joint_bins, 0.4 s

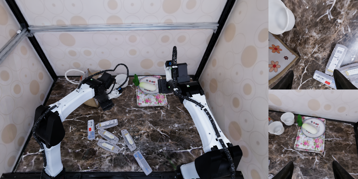R joints 10 81 86 -46 1 0, 393 -236 303, 74 12 -66, 17 -99 1, 71. L joints -32 113 102 -64 -6 29, 383 94 145, 28 -4 -96, -83 -51 -22, 71. Camera -137 -69 882, 65 0 -76, -1 -100 0

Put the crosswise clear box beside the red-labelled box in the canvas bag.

128 128 128 128 128 128 194 109 171 154 94 122 148 193
